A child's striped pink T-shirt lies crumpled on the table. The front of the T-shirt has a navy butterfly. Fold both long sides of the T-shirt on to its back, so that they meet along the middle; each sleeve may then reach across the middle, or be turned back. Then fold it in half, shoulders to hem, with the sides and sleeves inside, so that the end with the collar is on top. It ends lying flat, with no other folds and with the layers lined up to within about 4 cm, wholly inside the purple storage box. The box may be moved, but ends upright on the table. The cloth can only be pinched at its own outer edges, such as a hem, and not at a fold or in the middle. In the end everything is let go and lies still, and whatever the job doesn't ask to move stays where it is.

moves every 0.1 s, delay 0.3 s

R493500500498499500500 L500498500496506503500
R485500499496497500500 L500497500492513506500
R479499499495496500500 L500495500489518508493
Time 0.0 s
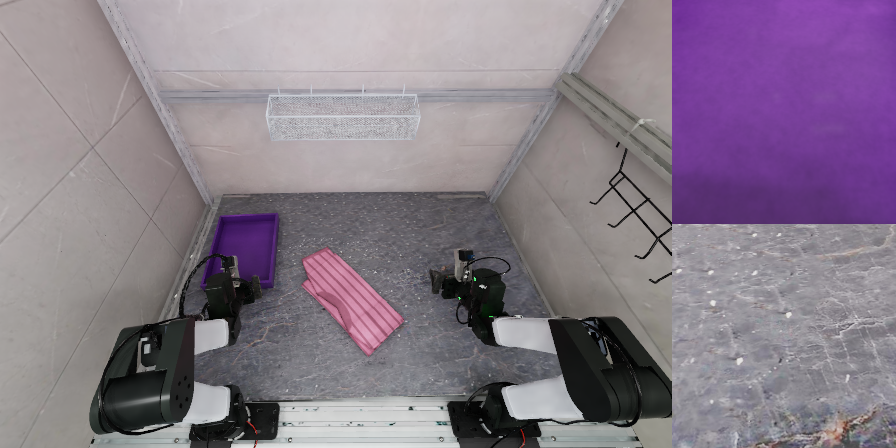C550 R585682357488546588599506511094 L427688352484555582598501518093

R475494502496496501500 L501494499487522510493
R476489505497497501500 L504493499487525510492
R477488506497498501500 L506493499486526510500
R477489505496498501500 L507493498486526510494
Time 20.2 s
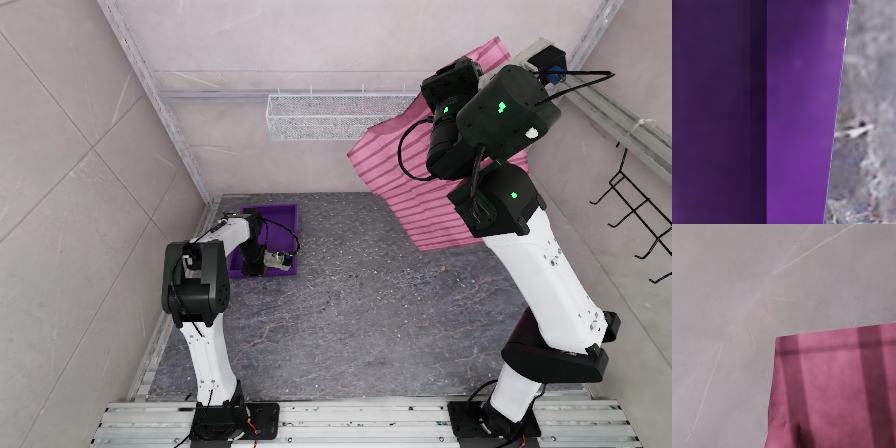C550 R550537362528477593563578500012 L439697361500600499506499400008

hold
hold
hold
hold
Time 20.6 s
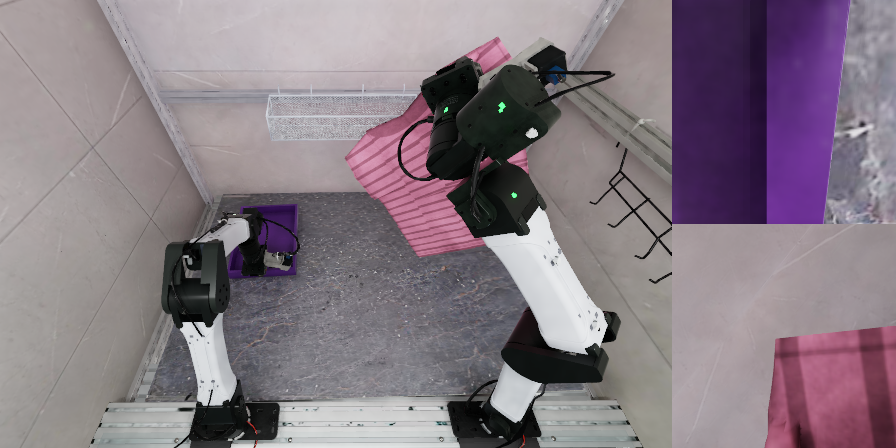C550 R550537362528477593563578500012 L439697361500600499506499400008

hold
hold
hold
hold
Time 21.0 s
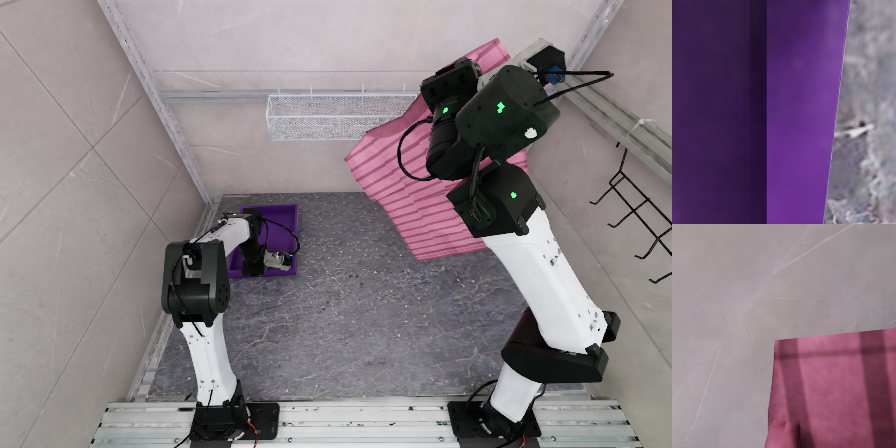C550 R549538362528477593563578500012 L439697361500600499506499400008

hold
hold
hold
hold
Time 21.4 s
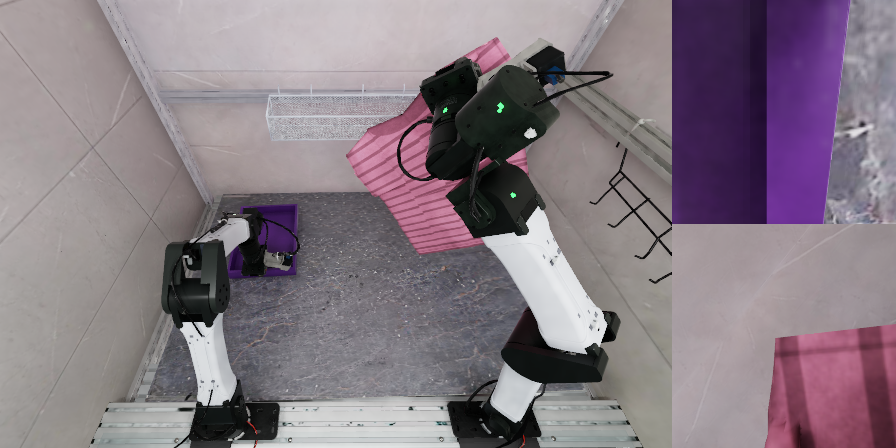C550 R549538362528477593563578500012 L439697361500600499506499400008

hold
hold
hold
hold
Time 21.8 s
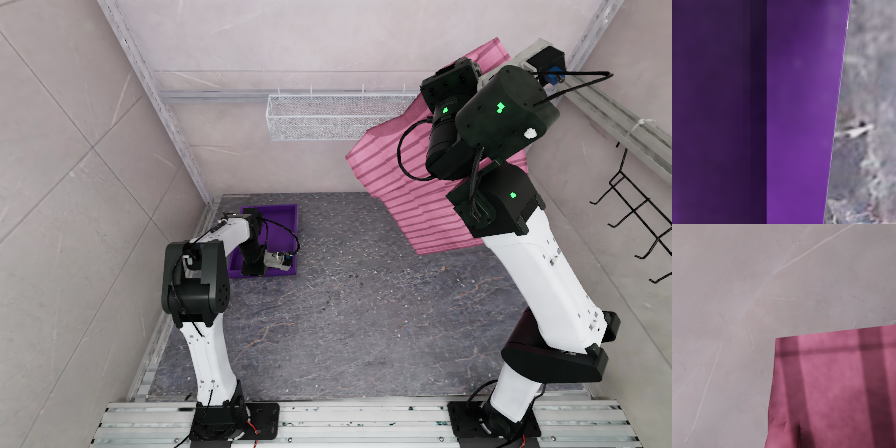C550 R550538362528477593563578500012 L439697361500600499506499400008

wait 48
L510491491
L519482482
L528481472
L536481464
L536481465499502500493
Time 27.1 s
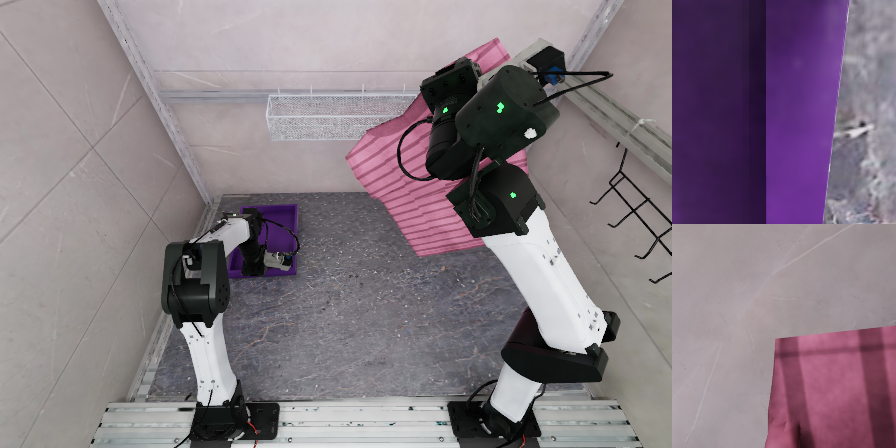C550 R550538362528477593563578500012 L439697361500600500506500400008

L535483466
L534485468
L534486468
L535486468502502500493
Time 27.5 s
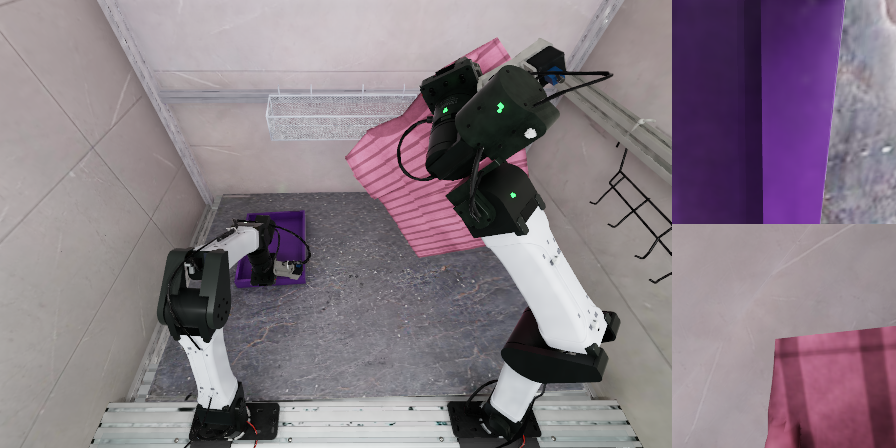C550 R550538362528477593563578500012 L449695351499600498506498400008

L535487468
L535487470
L535488471
L534488471
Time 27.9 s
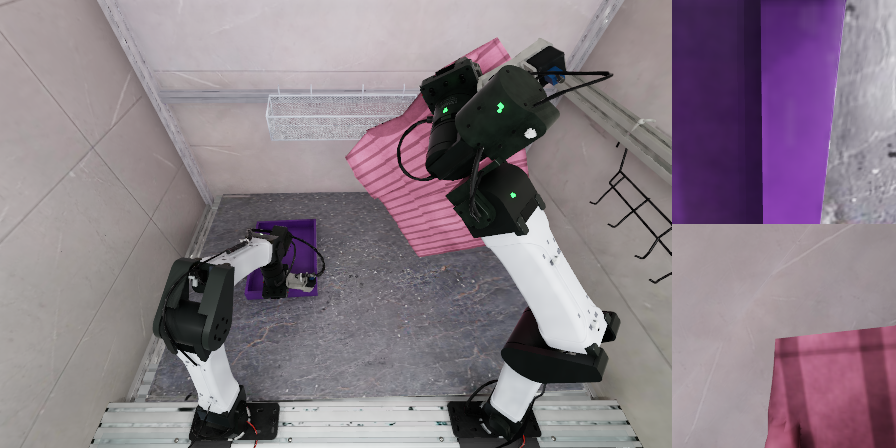C550 R550538362528477593563578500012 L459695340499600498505498400008

L534488471503501499493
L534488471503501499493
L535488472503500499493
L535488472503500499493
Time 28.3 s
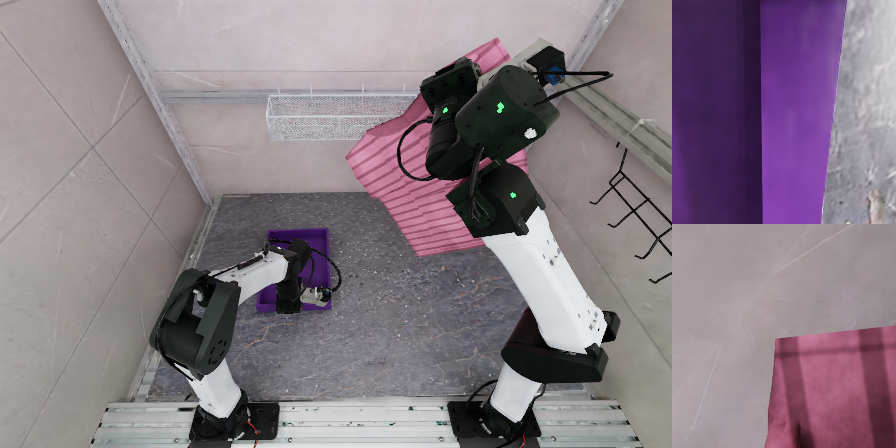C550 R550538362528477593563578500012 L469695329498600497503497400008

L535489472503500498493
L535489472503499498493
L534489472503499498493
L535488472503499498493
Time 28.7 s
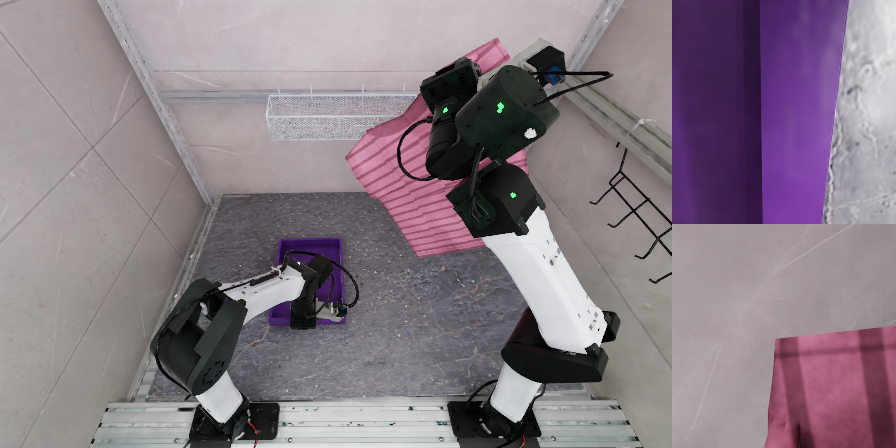C550 R550538362528477593563578500012 L479695319497600497502497400008

L536488471503499498493
L536488472503499497493
L537489473504499497493
L538489474504498497493
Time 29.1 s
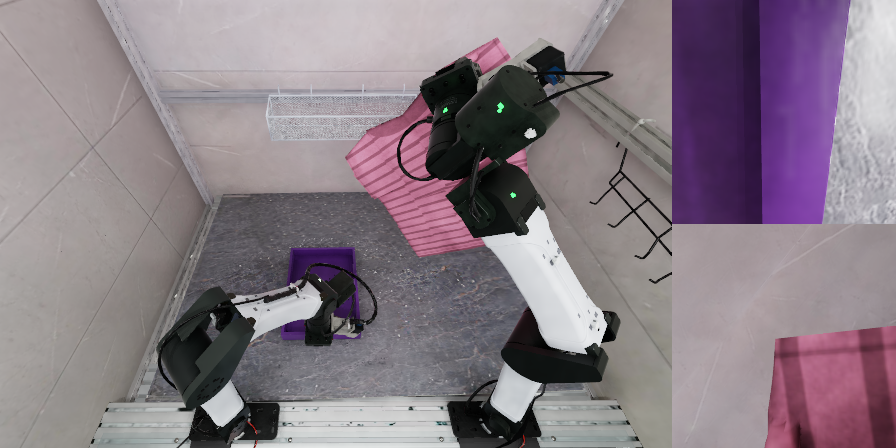C550 R550538362528477593563578500012 L489695309496600497500497400008

L538489477504498497493
L531489488504498496493
L528491493504498496493
L526493495504498496493
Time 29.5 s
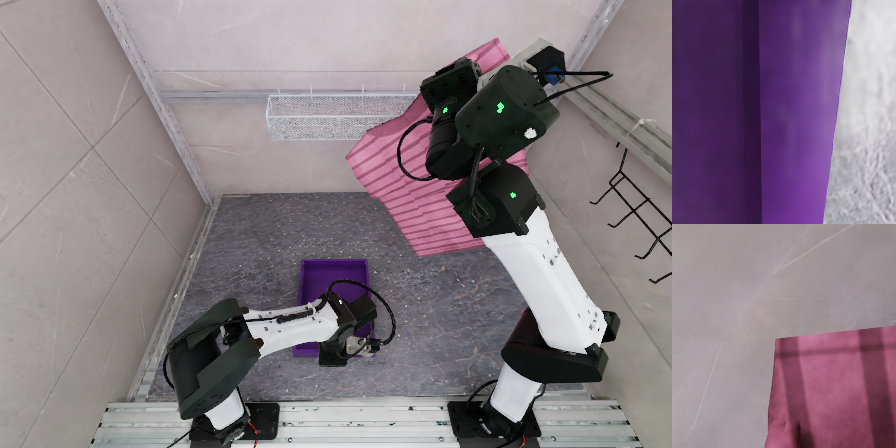C550 R550538362528477593563578500012 L498695297496600497499497400008

L528494493504499496493
L527494492504500496493
L524493494503501496493
L520495497503501496493
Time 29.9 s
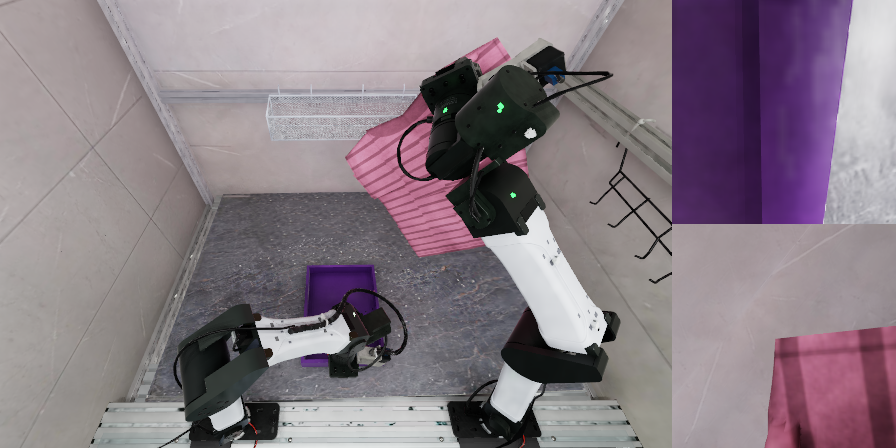C550 R550538362528477593563578500012 L503695292495600498501498400008

L518497499503501496493
L517499500502502496493
L517501499502502496493
L516502499502503496493
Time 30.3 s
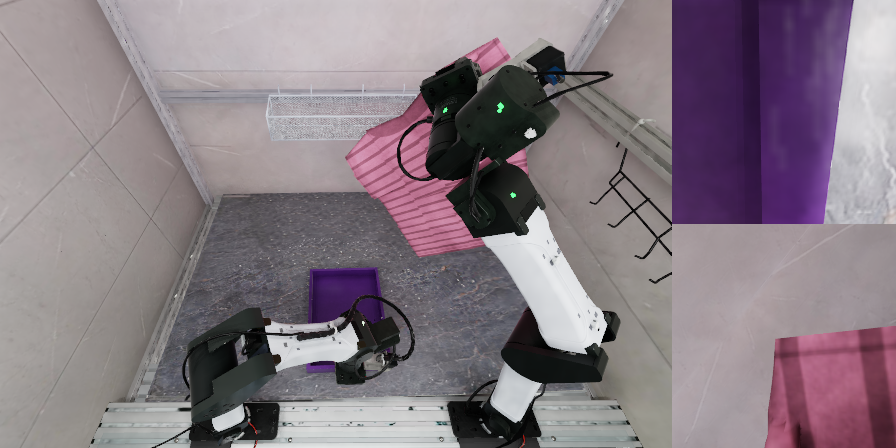C550 R550538362528477593563578500012 L506696290495600499502499400008

L516502498501503496493
L514500498500503496493
L513500497500503497493
L513500497500503497493
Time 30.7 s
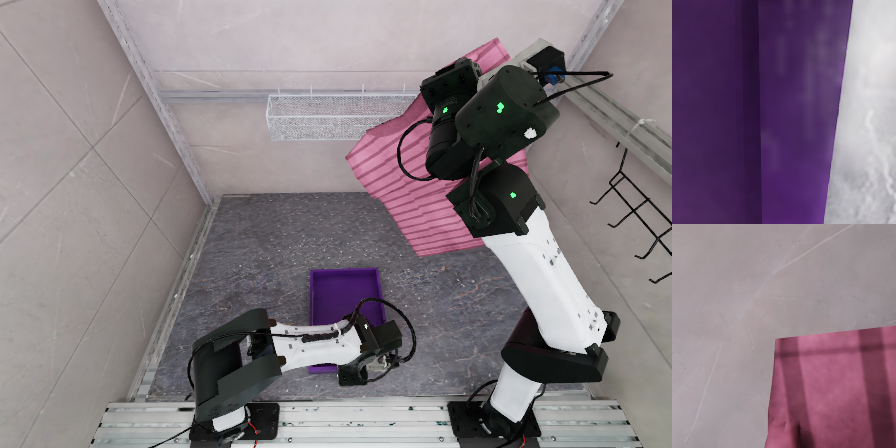C550 R550538362528477593563578500012 L507697290495600500503501400008

L513500497500503497493
L513500497500503497493
L513500497500503497493
L512500498500503496493
L510500498500503496493
L509500499500503496493
L509500499500503496493
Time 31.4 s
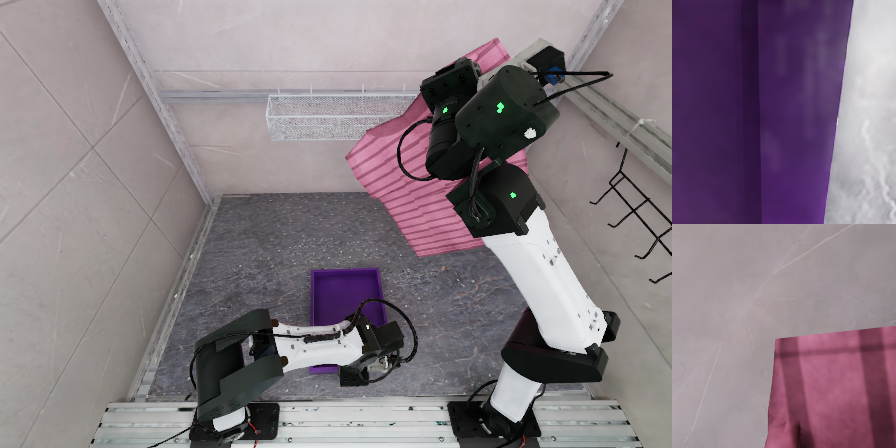C550 R550538362528477593563578500012 L508697289495600501503501400008

L508500500500503496493
L508500500500502496493
L508500500500502496493
L508500500500502497493
L508500500500502497493
L508500500500502497493
L507500501500502497493
L507500501500502497493
L507500501500501497493
L507500501500501497493
L507500501500501497493
L507500501500501497493
L507500501500501497533
L507500501500501497533
L506500502501500497525
L499500509503497500500
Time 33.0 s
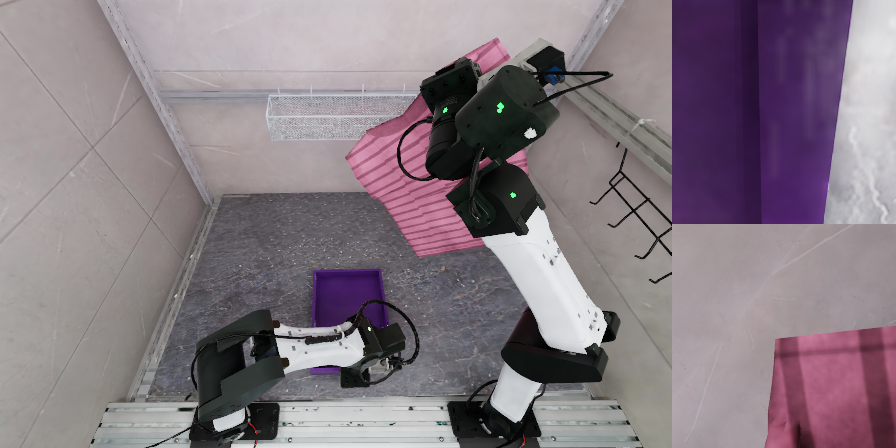C550 R550538362528477593563578500012 L509697288496600500501500400015

L494500510503495502500
L492500509503495503500
L492500509503495503500
L493479510503495502500
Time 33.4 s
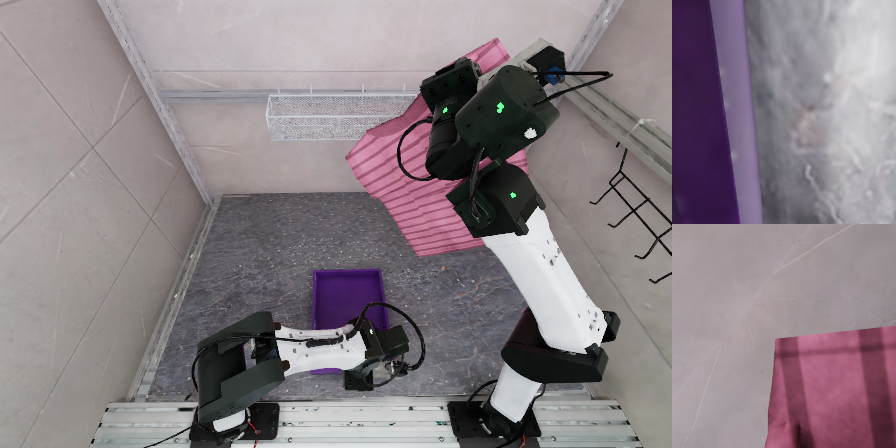C550 R550538362528477593563578500012 L512697286500600498496498400040

L495459510504496502500
L501449514507497499500
L505446516511498497500
L509460521516499495500
L513474525519500494500
L520484530522501491500
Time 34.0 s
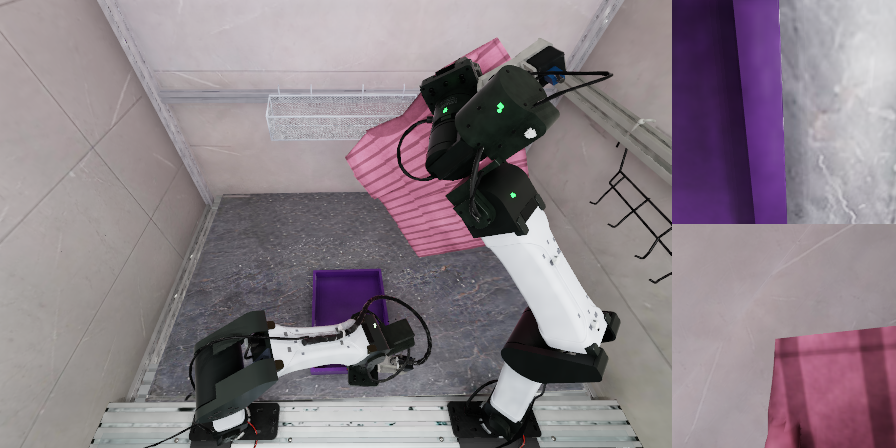C550 R550538362528477593563578500012 L516690289503600501496501400040

L528486533525502488500
L533488536527503486500
L533491537528503486500
L534492537528503486505
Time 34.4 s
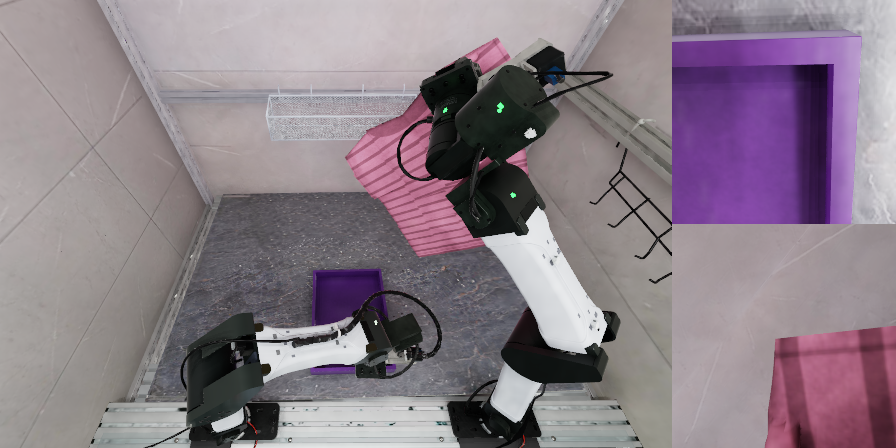C550 R550538362528477593563578500012 L522685295512598516496516401040

L536493538528503486505
L538491538528502485500
L539488539528502484500
L500500500500500500500
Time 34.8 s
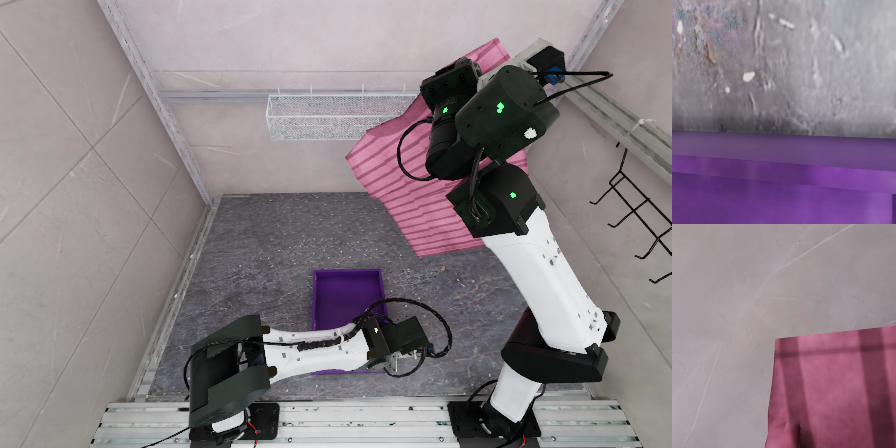C550 R550538362528477593563578500012 L533685304526590536495538408043

L500500500500500500500
L487500493495499505500
L488499496497498504500
L487498497498498504500
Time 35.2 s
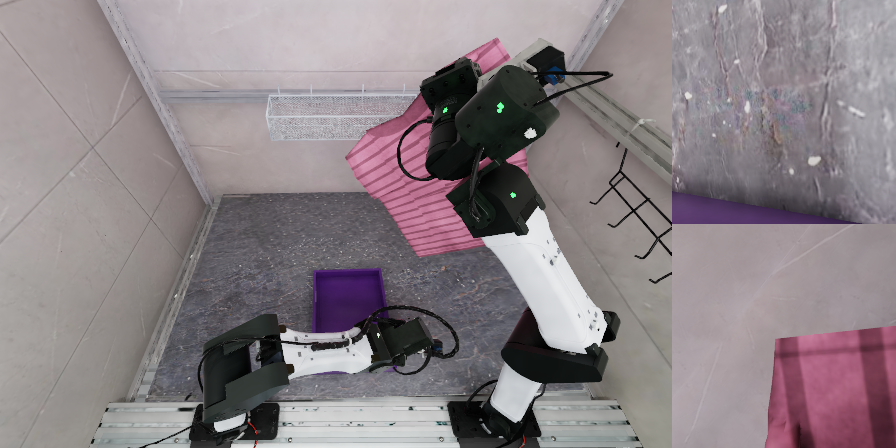C550 R550538362528477593563578500012 L541686309536581545495550414044

L487498497498498504500
L487498497498498504500
L488498498499498504500
L491497501500498503500
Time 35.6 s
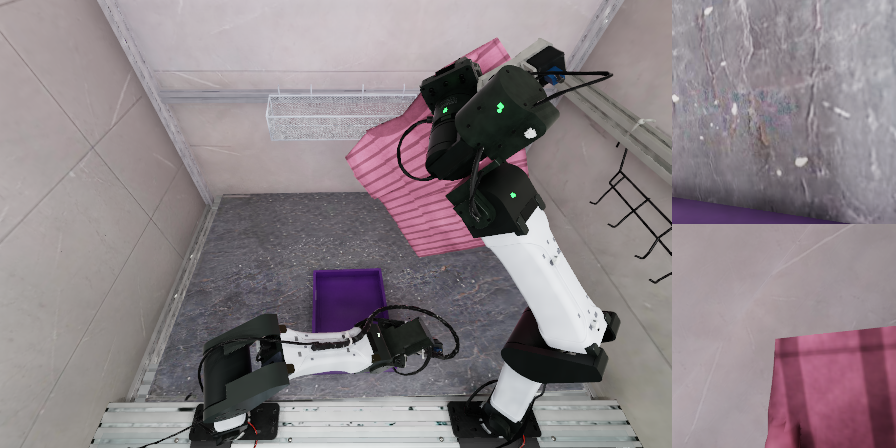C550 R550538362528477593563578500012 L541686308537582544494549413044

L496497504503498501500
L503496509507499498500
L510494515511499495500
L517491520516499492500
L524488524520499489500
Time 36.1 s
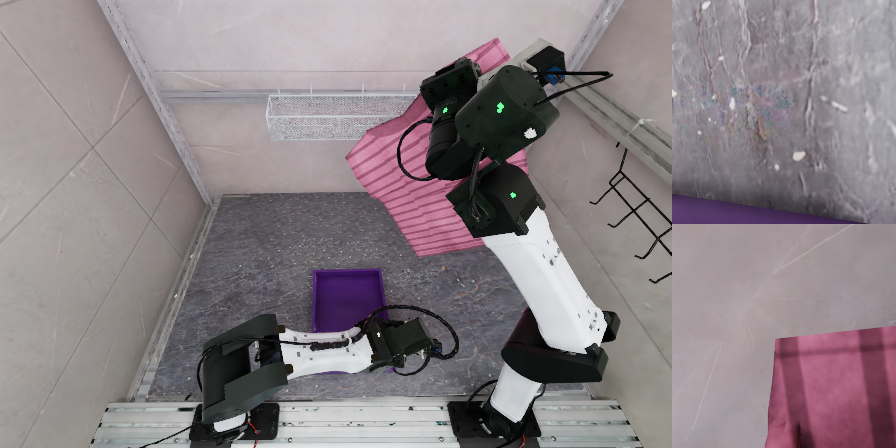C550 R550538362528477593563578500012 L540686308536583543494548413044

L528485527523499486500
L530481528525498485500
L529476529526497483500
L528469529527496481500
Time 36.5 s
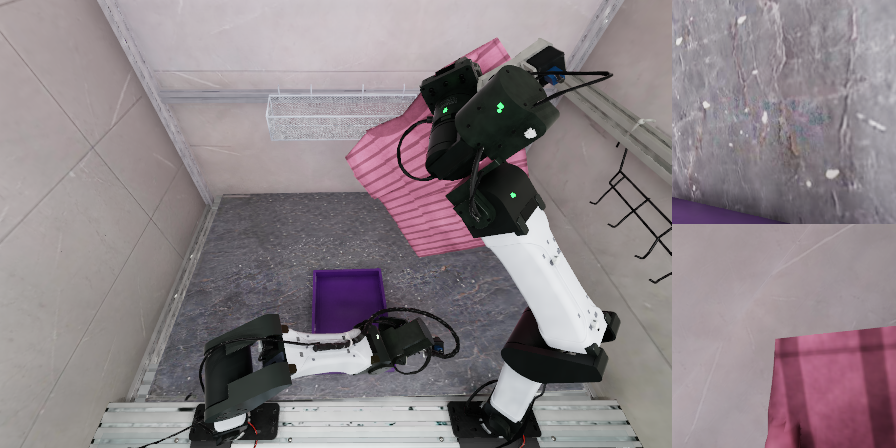C550 R550538362528477593563578500012 L543685312540575553497559419044

L524465527528494480500
L520462526527493479500
L515460523527491479500
L510458521526490479500
